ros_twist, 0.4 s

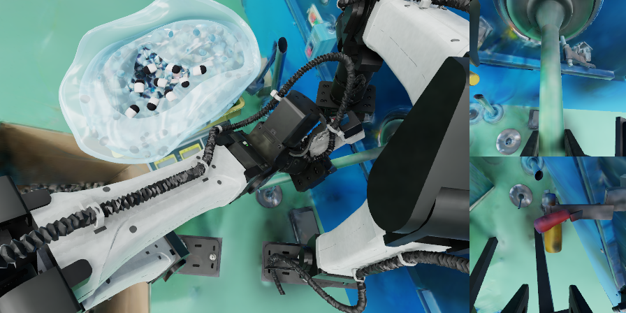R 301 -192 602, -15 -14 -98, -19 -97 16, 35. L 194 -162 623, 10 -79 -61, -91 -31 26, 21. Camera 52 -2 1071, 32 6 -95, 7 -100 -4

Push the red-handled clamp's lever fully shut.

right_twist: {linear: {x: 0.000, y: 0.006, z: -0.039}, angular: {x: -0.04, y: 0.16, z: 0.06}}
right_gripper: {position: 0.035}
left_twist: {linear: {x: 0.000, y: 0.000, z: 0.000}, angular: {x: 0.00, y: 0.00, z: 0.00}}
left_gripper: {position: 0.000}
